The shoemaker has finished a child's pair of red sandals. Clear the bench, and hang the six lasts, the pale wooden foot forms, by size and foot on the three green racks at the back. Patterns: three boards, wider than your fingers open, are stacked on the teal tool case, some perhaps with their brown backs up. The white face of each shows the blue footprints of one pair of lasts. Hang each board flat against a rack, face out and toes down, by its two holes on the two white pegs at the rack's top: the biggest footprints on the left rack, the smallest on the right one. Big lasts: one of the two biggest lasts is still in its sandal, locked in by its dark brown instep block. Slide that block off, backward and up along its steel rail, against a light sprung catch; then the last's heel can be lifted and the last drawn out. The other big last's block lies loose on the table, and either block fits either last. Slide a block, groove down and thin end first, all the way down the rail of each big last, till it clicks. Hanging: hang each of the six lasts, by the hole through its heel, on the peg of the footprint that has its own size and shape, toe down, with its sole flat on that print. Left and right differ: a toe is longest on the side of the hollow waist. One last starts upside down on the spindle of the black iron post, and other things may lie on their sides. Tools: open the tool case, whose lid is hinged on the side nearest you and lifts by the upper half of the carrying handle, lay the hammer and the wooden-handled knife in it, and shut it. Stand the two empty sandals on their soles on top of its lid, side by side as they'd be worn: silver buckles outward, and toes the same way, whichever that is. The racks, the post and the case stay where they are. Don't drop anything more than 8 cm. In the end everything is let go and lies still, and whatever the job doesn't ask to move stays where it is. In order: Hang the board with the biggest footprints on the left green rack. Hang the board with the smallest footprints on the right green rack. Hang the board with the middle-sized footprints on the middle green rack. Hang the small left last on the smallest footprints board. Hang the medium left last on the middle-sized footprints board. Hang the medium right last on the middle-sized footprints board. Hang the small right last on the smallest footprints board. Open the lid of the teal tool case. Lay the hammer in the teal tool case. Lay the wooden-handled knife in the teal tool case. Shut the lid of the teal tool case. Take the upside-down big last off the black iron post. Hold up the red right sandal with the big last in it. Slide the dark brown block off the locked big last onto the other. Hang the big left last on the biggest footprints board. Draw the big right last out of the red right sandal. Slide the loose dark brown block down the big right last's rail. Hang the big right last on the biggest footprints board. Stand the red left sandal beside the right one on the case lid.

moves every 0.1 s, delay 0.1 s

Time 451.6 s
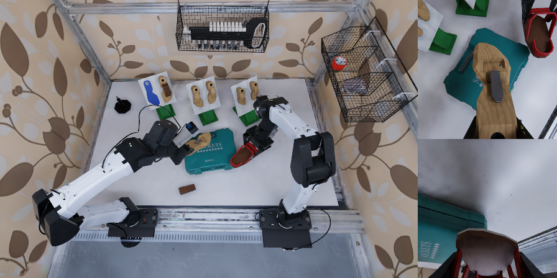C563 R537713344471593477562499421061 L473686338551575541560503420034

L470508512506511496490
L473512512504512496490
L475517511503513496490
L477520510501514496490
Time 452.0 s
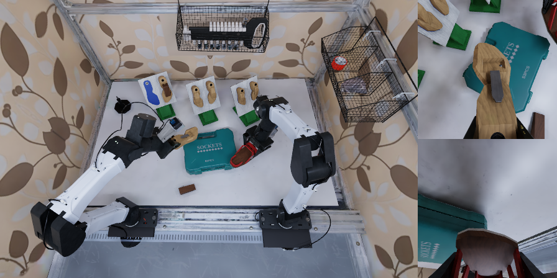C563 R537713344471593477562499421061 L460690346553573542559504419034

L486519505500514497490
L485518505500515496490
L482516506501515495490
L476516509501514495490
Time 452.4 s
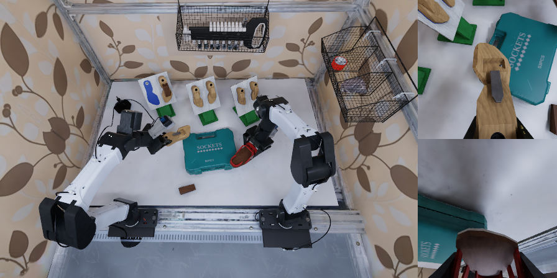C563 R537713344471593477562499421061 L451695352557573539553503415034

L476519509500515495490
L480518508501517495490
L481516509501518494490
L491508502502515494490
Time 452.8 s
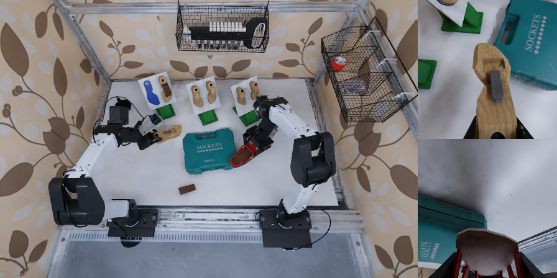C563 R537713344471593477562499421061 L439703359560573533546502411034

L492511501501515494490
L491514501500516494490
L486521506498516493490
L490516500497512494490
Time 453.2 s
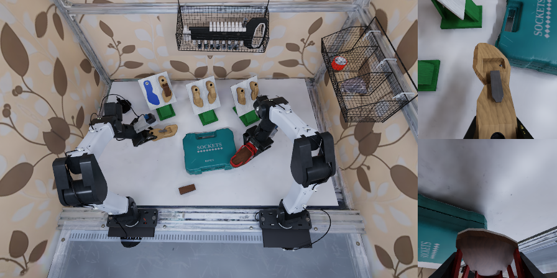C563 R537713344471593477562499421061 L432709365563572527536504407034

L494517497497513494490
L495518497497515493490
L491525501496515492490
L490531498494514494490
